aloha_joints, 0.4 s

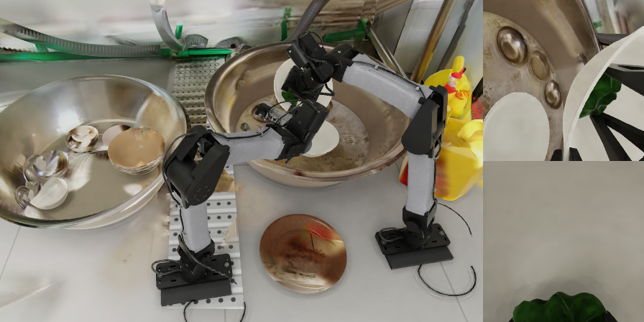R joints 40 108 114 -60 18 67, 397 -36 265, 62 13 -78, -38 -81 -44, 53. L joints -62 92 67 -5 -46 -91, 323 -19 244, 92 -18 -34, 24 -44 87, 6. Camera -436 254 944, 65 -11 -75, -16 -99 0
[-1.074, 1.599, 1.166, -0.082, -0.797, -1.584, 0.07, 0.705, 1.891, 1.994, -1.045, 0.320, 1.165, 0.57]

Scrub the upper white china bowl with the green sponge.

[-1.093, 1.610, 1.170, -0.090, -0.732, -1.556, 0.00, 0.601, 1.930, 2.087, -1.103, 0.355, 1.078, 0.54]
